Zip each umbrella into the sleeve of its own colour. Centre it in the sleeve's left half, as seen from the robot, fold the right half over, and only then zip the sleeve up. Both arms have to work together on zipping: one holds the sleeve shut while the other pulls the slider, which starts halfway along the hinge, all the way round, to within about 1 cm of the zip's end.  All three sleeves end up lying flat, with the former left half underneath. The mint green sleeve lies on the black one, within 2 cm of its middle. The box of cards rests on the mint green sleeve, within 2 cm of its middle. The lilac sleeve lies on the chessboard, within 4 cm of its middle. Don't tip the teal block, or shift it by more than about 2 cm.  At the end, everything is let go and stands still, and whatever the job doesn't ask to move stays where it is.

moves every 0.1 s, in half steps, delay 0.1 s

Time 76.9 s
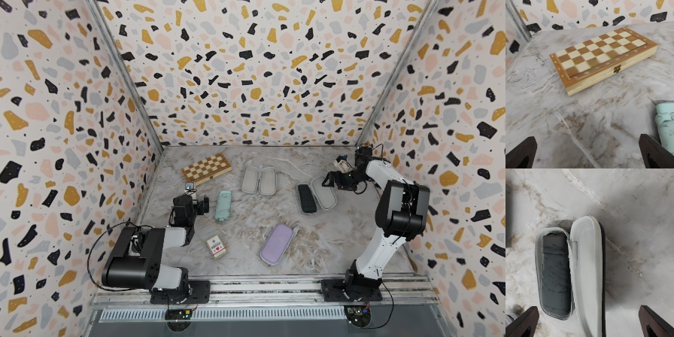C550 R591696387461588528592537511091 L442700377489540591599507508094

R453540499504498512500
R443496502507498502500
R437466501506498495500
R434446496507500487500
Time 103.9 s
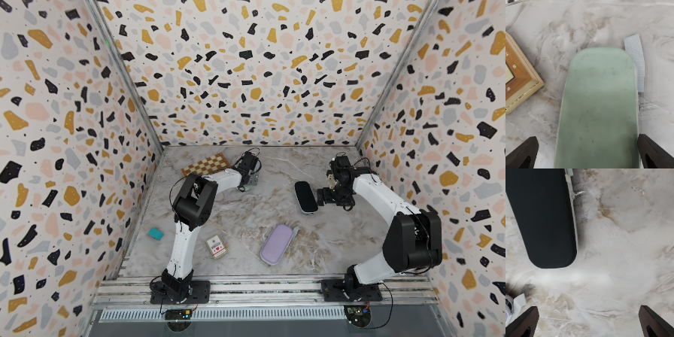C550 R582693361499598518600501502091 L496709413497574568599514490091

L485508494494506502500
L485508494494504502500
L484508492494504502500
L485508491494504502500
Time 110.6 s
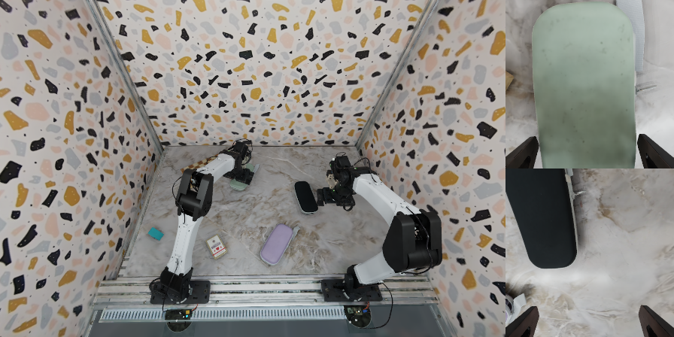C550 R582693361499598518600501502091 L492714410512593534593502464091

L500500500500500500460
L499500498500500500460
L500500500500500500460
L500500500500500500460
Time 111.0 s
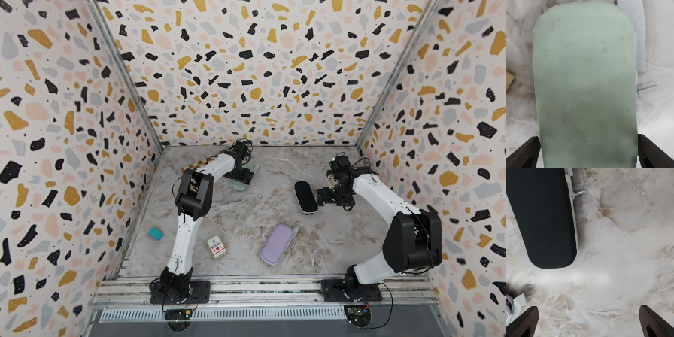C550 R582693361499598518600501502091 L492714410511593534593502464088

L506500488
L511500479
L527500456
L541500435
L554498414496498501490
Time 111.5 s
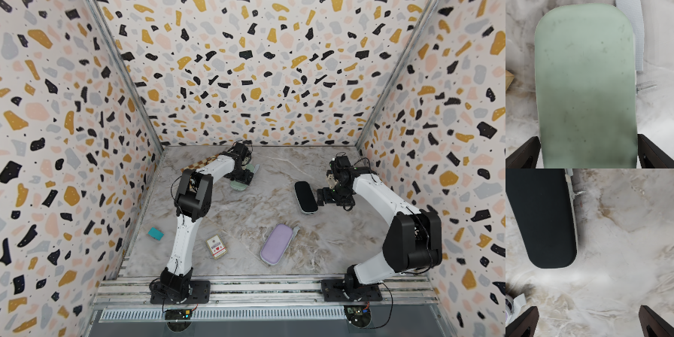C550 R582693361499598518600501502091 L493714408512592537593503464087

L560498405
L540498428494498499490
L532498431494496499490
L528496429496494501490
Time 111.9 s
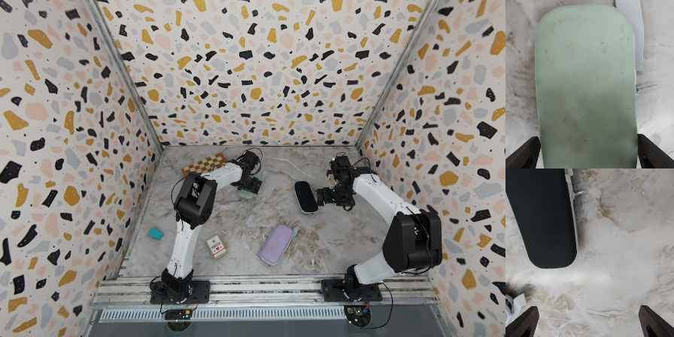C550 R582693361499598518600501502091 L503714397513592537593502462087

L520496441494494502490
L531496430494496502490
L531496430494496502490
L524496433493494501490
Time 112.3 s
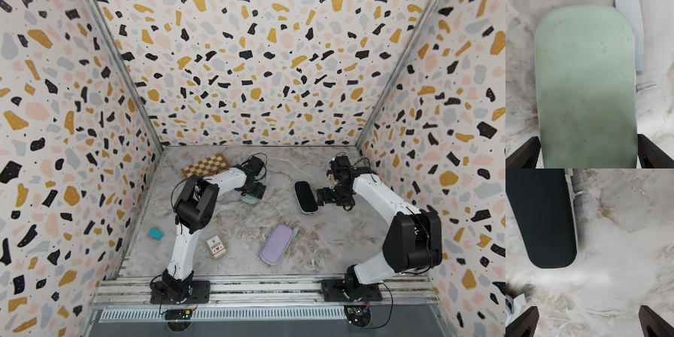C550 R582693361499598518600501502091 L507714390513592537593502463087

L522496437493496501490
L518496445494496502490
L513496449494496502490
L513496452494496502490
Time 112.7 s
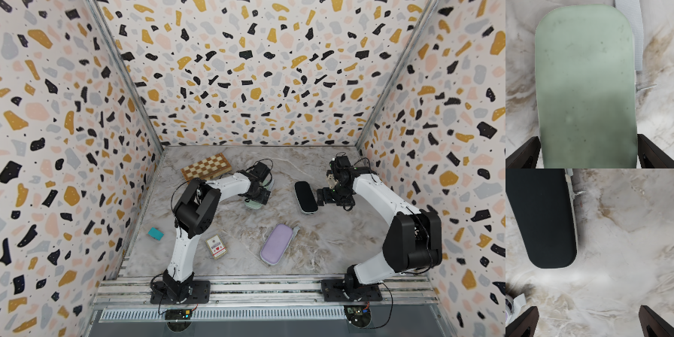C550 R582693361499598518600501502091 L511714383512592537593502464087

L509496457494496502490
L504494463494496502490
L504496466494498502490
L503494465494498502490
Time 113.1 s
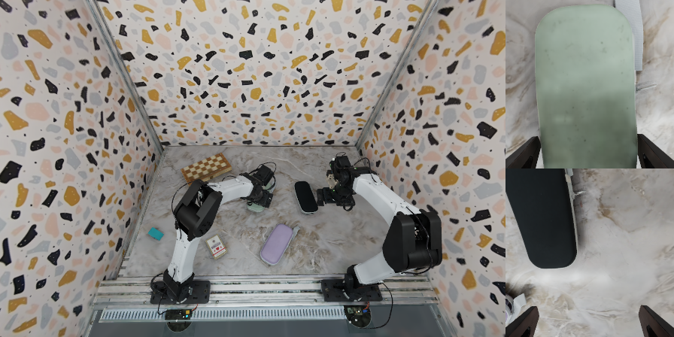C550 R582693361499598518600501502091 L514714380512592537594502465087

L504494463494498502490
L505494461494498502490
L504494466494500502490
L501494472494500502490
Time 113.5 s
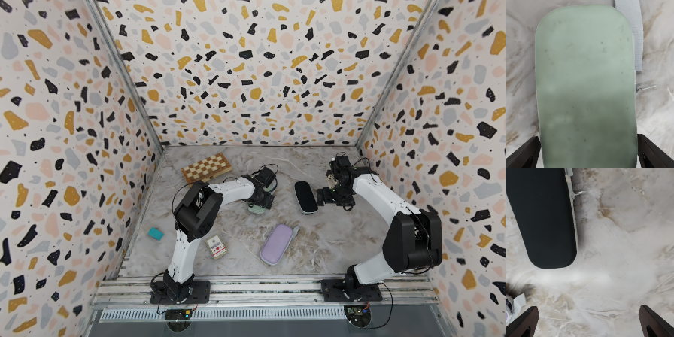C550 R582693361499598518600501502091 L515714378512592538594502465087

L497494477494500502490
L496494478494498502490
L496494478494500502490
L496494478
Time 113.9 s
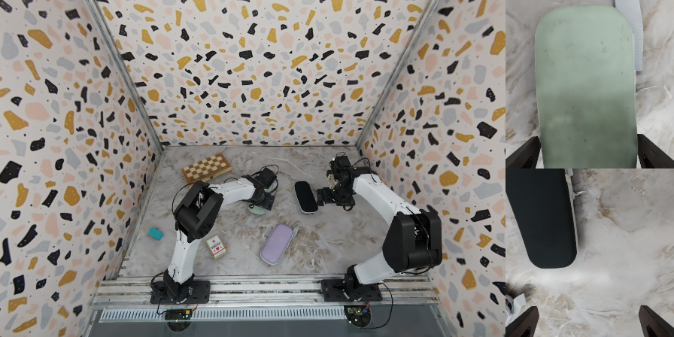C550 R582693361499598518600501502091 L515713377512592537594502465087

L494496482
L494496489
L496494498
L497496502
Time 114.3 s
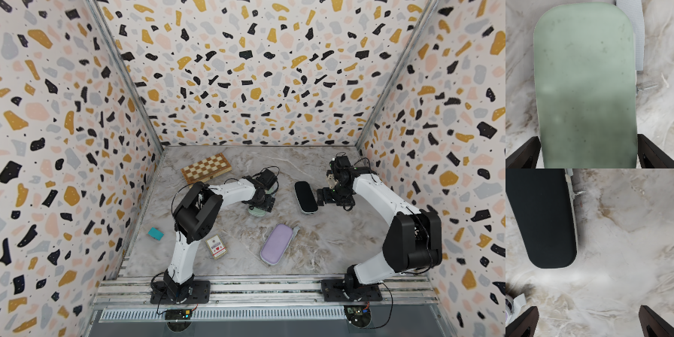C550 R582693361499598518600501502091 L515713374511593535594502465087

L498496504
L498496504
L499496506
L499496506
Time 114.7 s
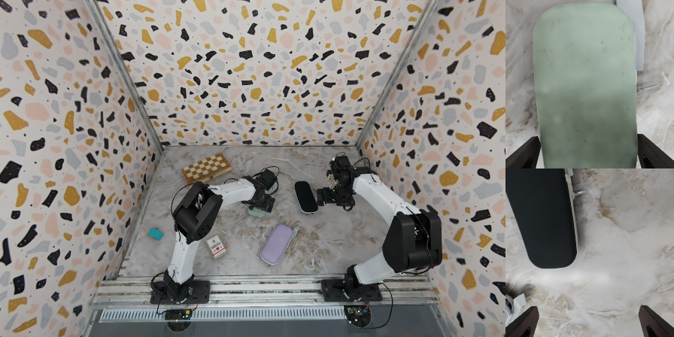C550 R582693361499598518600501502091 L515713374511593534593502465087

L499496506
L501496504
L501496504
L504496505
L504496505
L504496505
L504496505
L504496505
L504496505
L504496505
L504496505
R489506509496498498500 L502496503502500499514
R481512518493496498500 L502494503502500499508
R464524536487492500500 L502494503502500499507
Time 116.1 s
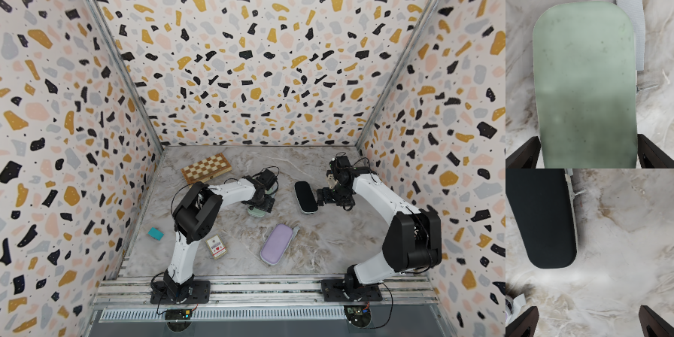C550 R582693361499599517600501503091 L515713373511594534593502464090

R449530548484488500500 L504492505
R455522540487490500500 L505492506
R453524537486488498500 L502482503
R451526538484488500500 L501472502
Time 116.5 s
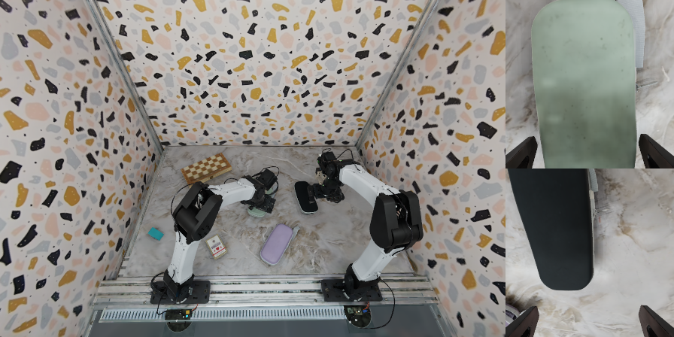C550 R575698368499600510600500509091 L515713373511594533593502464094

R458522533486490498500 L501472502
R463522524487492500500 L500456497
R470516511486492498500 L498444494
R478508507490496500500 L503444490509496495495
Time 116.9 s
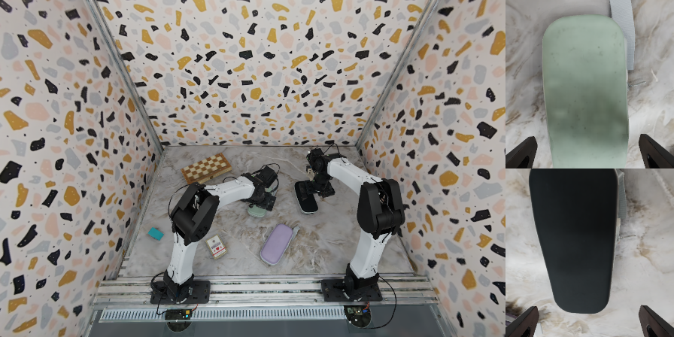C550 R570702374500600505599500514091 L515709373512593534593501464094

R486506501493496501500 L510448487518494494495
R493504491493498501500 L514466486528492491486
R495502491493498501500 L516484488538490490489
R494502492 L519496498546488487484
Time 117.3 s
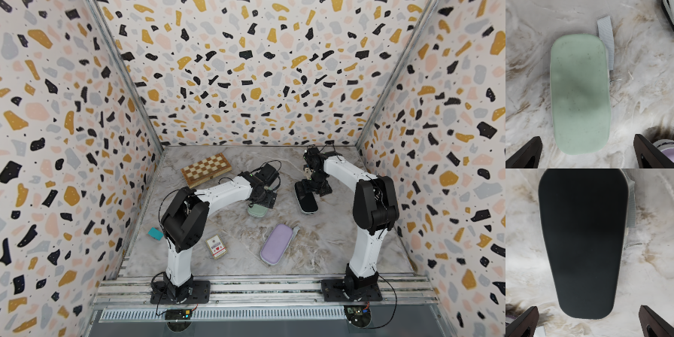C550 R568703376500600503599499515091 L517698370516590542594500465081

R493502495 L525492509552484485489
R493502495 L532480518556484481484
R496502495 L534472521561482480489
R498502497 L533466520562482479484
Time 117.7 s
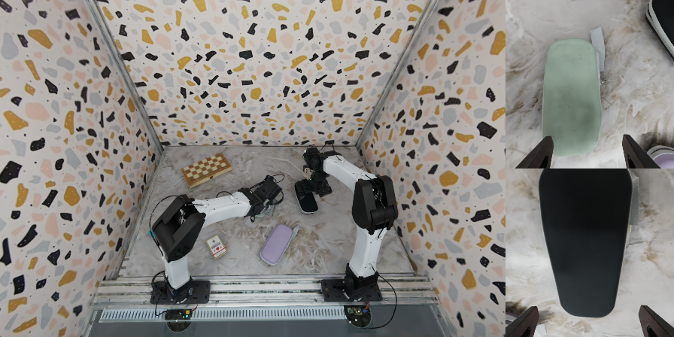C550 R567703375500600501599500515091 L519699367518581556594502467063

L530466519562480479489
L520468522548484483494
L514468522545484483489
L512470519540484483489
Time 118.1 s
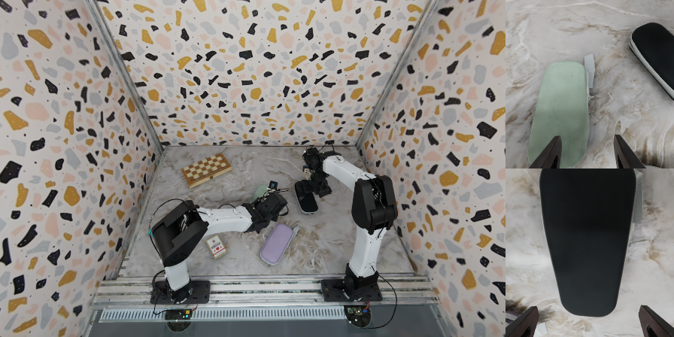C550 R567703375500600500599500516091 L525696366521562576596503471045

L510478513540484486494
L509482508533488490500
L509486508531488491492
L503494508531488494492
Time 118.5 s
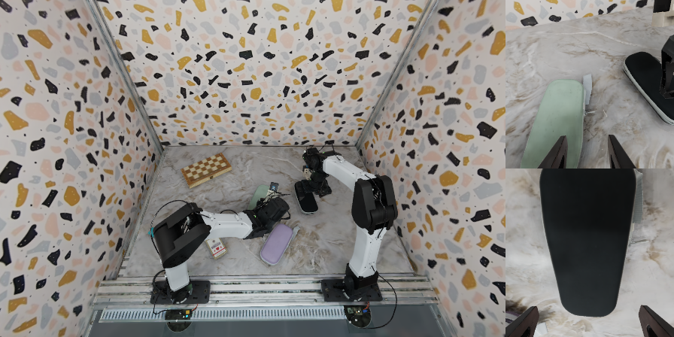C550 R567703375500600500599500516091 L528691367522548585597499475035

L505500503532488498495
L502510503524490501500
L497516505515492503500
L491516507510494503500
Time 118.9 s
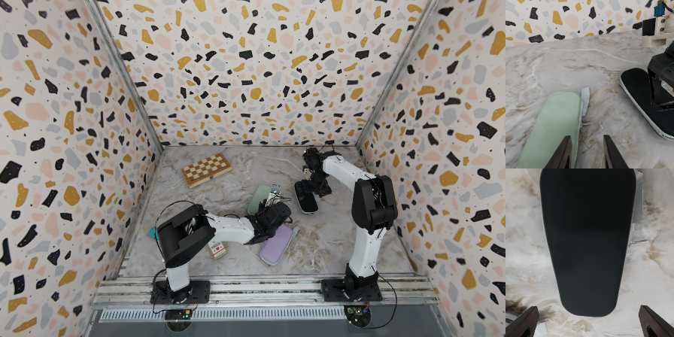C550 R567703375500600500599500516091 L530688367521537591597499478029

L489520506505494503500
L490524503504494505500
L488526501505494506500
L491524502502496506500
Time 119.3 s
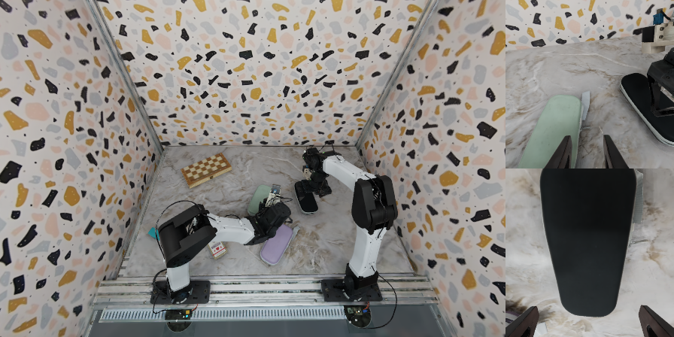C550 R567703375500600500599500516091 L530688368520534592598498479029

L493516501
hold
hold
hold
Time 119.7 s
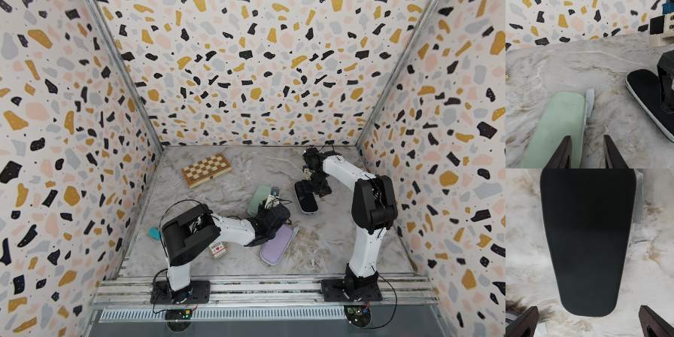C550 R567703375500600500599500516091 L529691368518534592598501480029

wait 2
R498508504
R499518508
R499528511
R499532511
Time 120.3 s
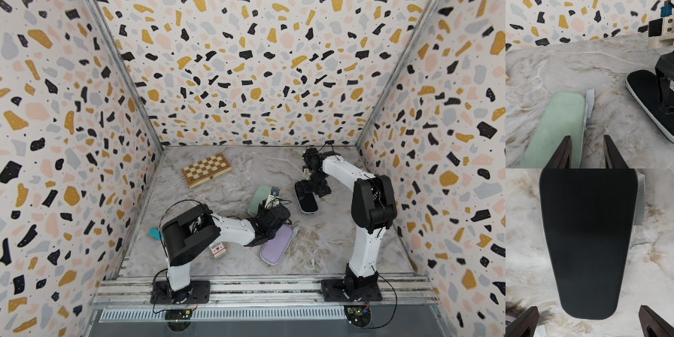C550 R567703375500600500599500516091 L529690368518533593598501481029

R499524506
R501522502
R502524496
R504528492
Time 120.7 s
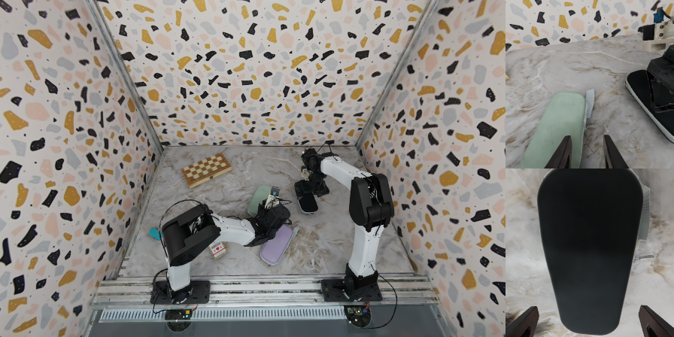C550 R566707378499600502599500516091 L529690368518533593598501481029

R504526489
R504526489
R504526492
R504528489
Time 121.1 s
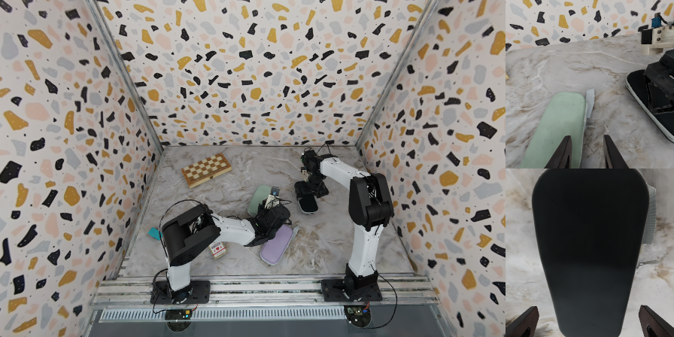C550 R566709378499600502599500516091 L529691368518533593598501481029

R504524489
R504518489
R504512492
R504512489
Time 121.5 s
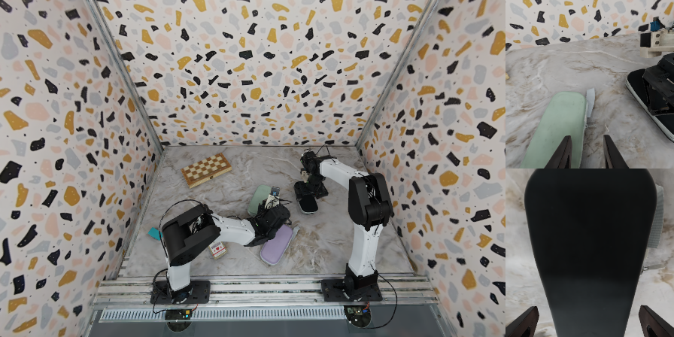C550 R566710378499600502599500516091 L529691368518534592598501481029

R504512489
R504512489
R504510489
R502506493
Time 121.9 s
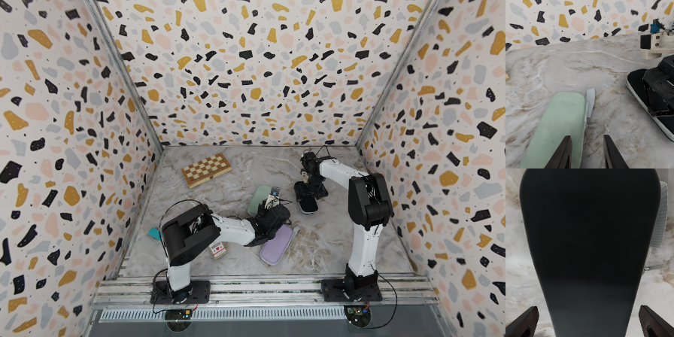C550 R566711377499600501599500516091 L529691368518534592598501481029

R502504496
R502500499
hold
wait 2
R501500502500502500460
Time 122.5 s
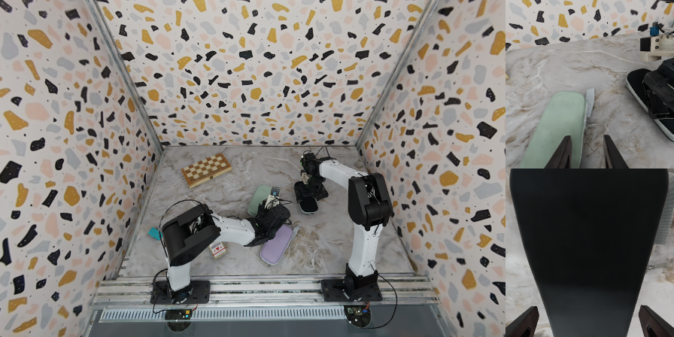C550 R567712376500600500599500516091 L529691368518534592598501480029

R501500502500500500460
R500500500500500500460
R500500500500500500460
R500500500500500500460
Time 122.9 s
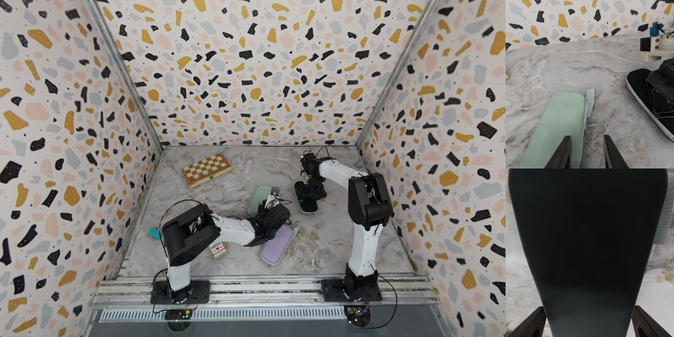C550 R567712376500600500599500516077 L529691368518534592598501480029

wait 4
R506500501500514500490
R511500501500526500490
R517500502500540500490
R522500503500552500490
R527500505500560500490
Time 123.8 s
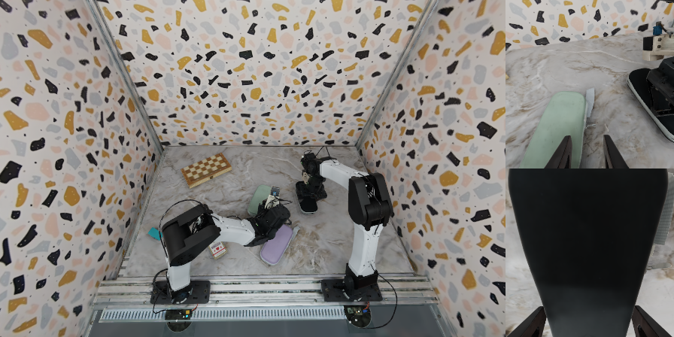C550 R567712377500600500600500507077 L529691368518534592598501480029

R528500503500564500490
R525500503500566500490
R524500501502566499490
R526500500502566499490
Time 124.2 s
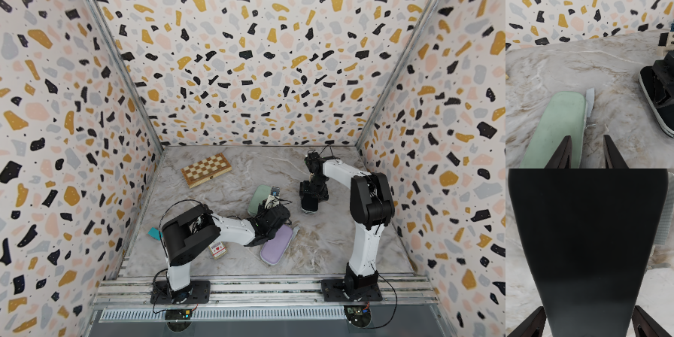C550 R570712379499600500598501480077 L529691368518534592598501480029

R526502500499566498490
R528502501499566498490
R528500501499566498490
R528500501500566497490
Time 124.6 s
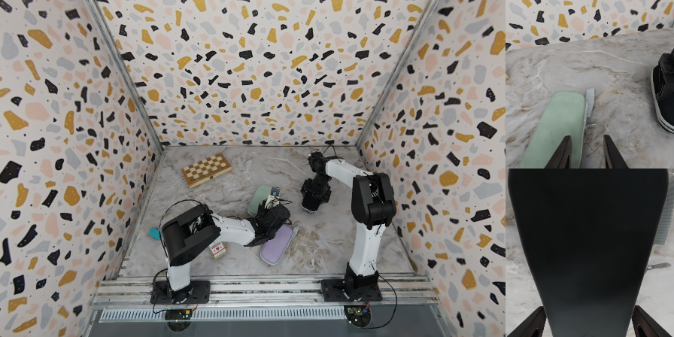C550 R572712380499600500588501453077 L529691368518534592598501480029

R528500501500566497490
R528500501500566497490
R530500502500566497490
R532500502500566497490 L519504498
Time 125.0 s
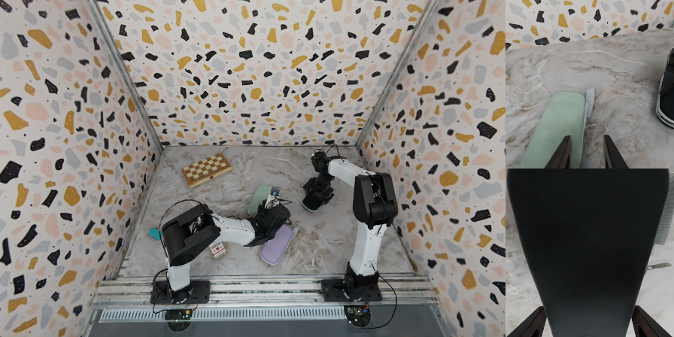C550 R575712382499600500571500430077 L529691368518534592598501480029

R532500502500566497490 L536510497500502500500
R532500502499564496490 L565518495500504500500
R532502502499562496490 L585526495500506500500
R528502501499550496490 L572530497
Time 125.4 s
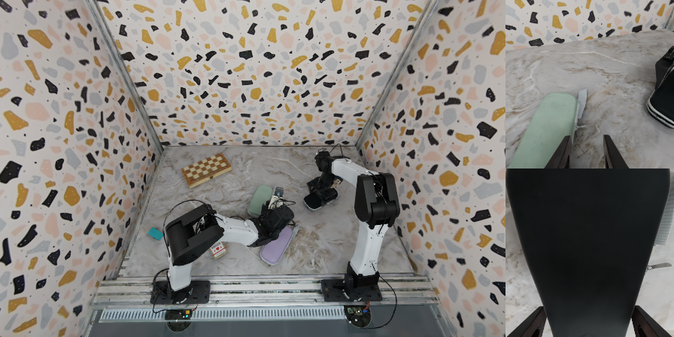C550 R578712383499600500552501414077 L533690367520533592598500478029

R527500502499546496490 L569532497500502503500
R526502500498544494490 L573530499501500502500
R527502499498544494490 L583532499501502502500
R527502499498546494490 L586538493
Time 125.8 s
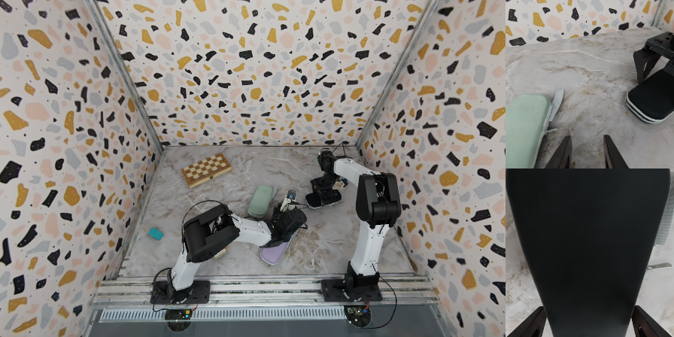C550 R581712384498600500530501405077 L547694366525533591597499474029

R527500499498546494490 L583540493501502504500
R527502499498546494490 L583540496501502504500
R529502498498546494490 L582542497
R529502498498548494490 L582542497499502506500
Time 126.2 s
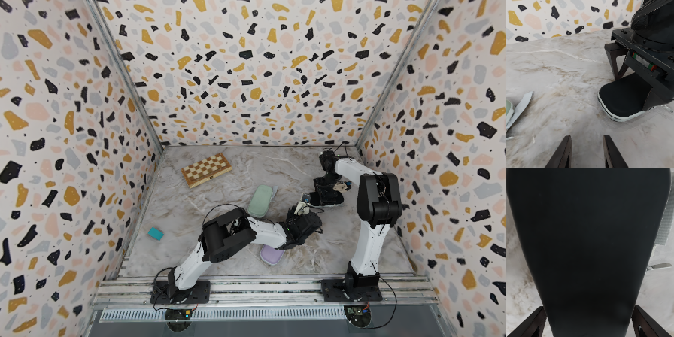C550 R583712385498600500512501401077 L562698365529533590595499470029

R530502497497548492490 L582544494
R530502497497546492490 L581548493499502506500
R533502497495546494490 L579552491501502507500
R533502497495546494490 L577554491499502508500
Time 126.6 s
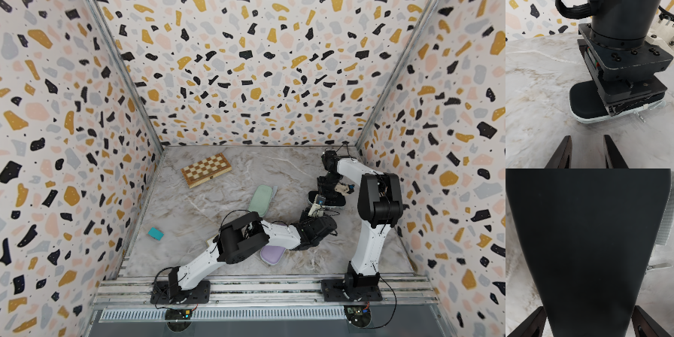C550 R586712386498600501493501400077 L576701364532532589594498467029

R530502497495536494490 L549548495499500508500
R526504495495532494490 L542544495499500508500
R526504495495530494490 L536542497499500508500
R526506495495530494490 L542542498499500506500
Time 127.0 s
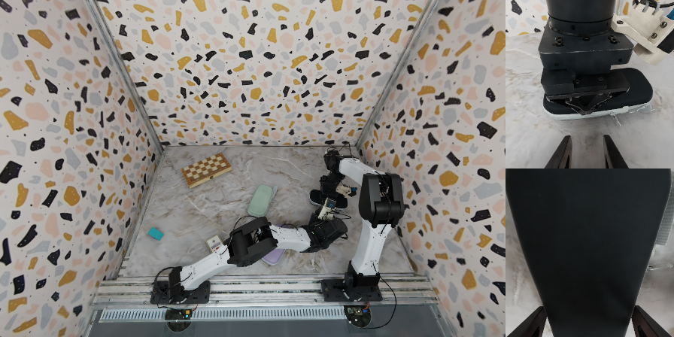C550 R588712387498600501479500402077 L585704363534533588594499465029

R525506493495526494490 L536544494501500507500
R523508494494524492490 L528546493499500508500
R522508493494518492490 L522544493499500508500
R521508491494514492490 L518540496499500508500
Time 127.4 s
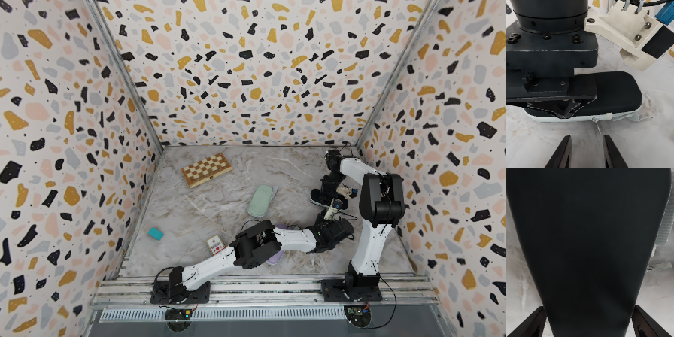C550 R589712387498600501470501405077 L592705363535532588593498464029

R521508491494510492490 L518538496501500507500
R521508491494510492490 L518538496501500507500
R521508491494508492490 L518540494501500507500
R518506491494508492490 L515542493501500507500
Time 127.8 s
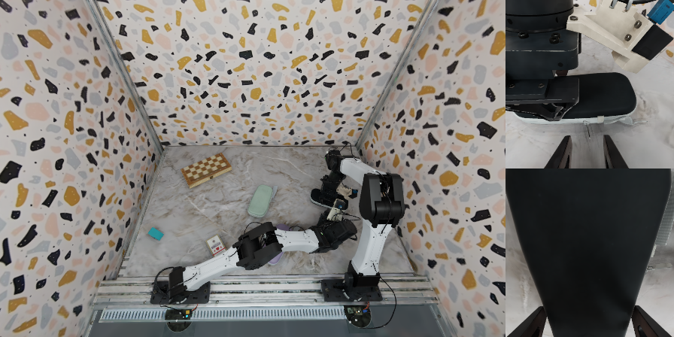C550 R590712387498600501467501406077 L595706363535532588593498463029

R517506489495504494490 L509540495501500507500
R515506490495504494490 L503538498499498508500
R515508490495502494490 L502534499501498507500
R515508490495502494490 L502532499499498506500
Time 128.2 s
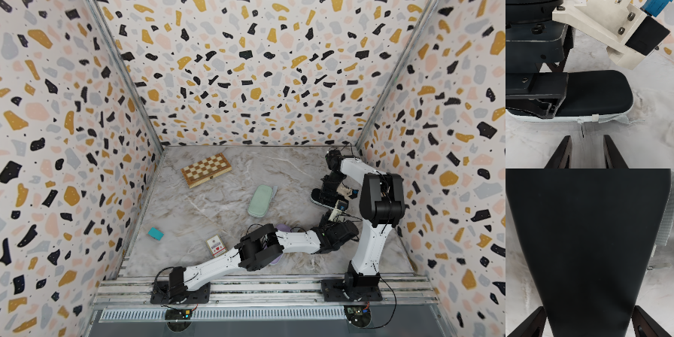C550 R590712387498600501465501406077 L597707362536533588593499463029

R513506490495502494490 L499532498
R513506490493502495490 L499532498
R513508490493502495490 L499530498
R513506490493500495490 L499520498
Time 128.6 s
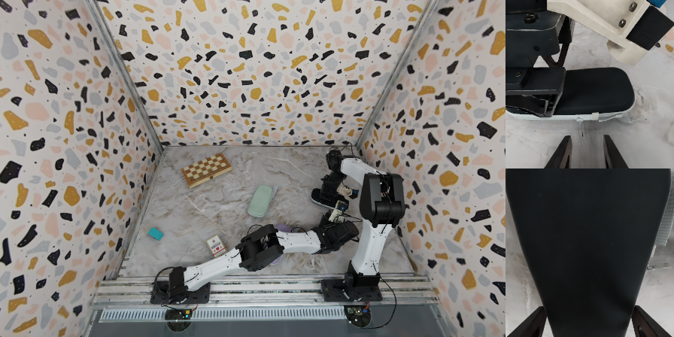C550 R590712387498600501465501406077 L597709362535533587593500463029

R513506490495500494490 L499506498
R510506490495500494490 L500494500
R510506490495500494490 L501488502
R510506490495500494490 L501490502
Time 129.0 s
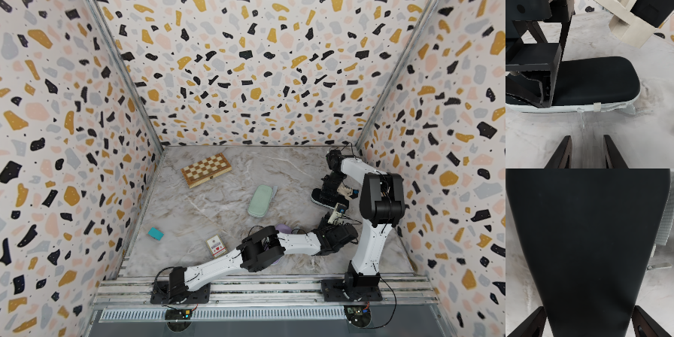C550 R591712387498600501464500407077 L597712362534534588593502463029

R510506490495500494490 L501490502
R510506490495500494490 L501492502
R508506491493500495490 L501494502
R507506489495500497490 L501494502
R507506489495500497490 L501494502
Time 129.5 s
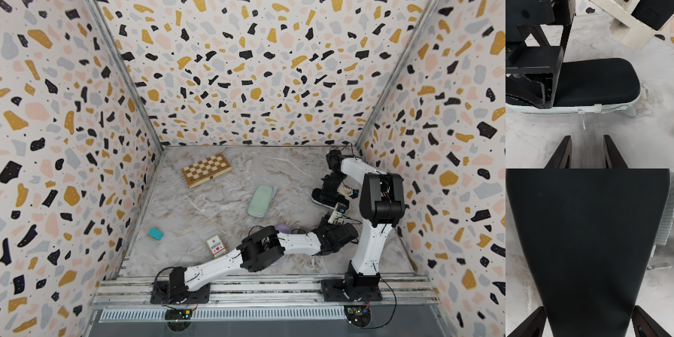C550 R591712387499600501464500407077 L597712362534534588593502463029

R507506489496500495490 L501494502
R507506489496500495490 L501494502
R507506489496500495490 L501494502
R507506489496500495490 L501494502
R507508489496500495490 L501494502
R507506489496500495490 L500494500
R507506489496500495490 L502496499
R507506489496500495490 L502496499
R507508489495500497490 L499500506502500499494
R507506489495500497490 L497504512502500499494
R507506489495500497490 L498506514500500500493
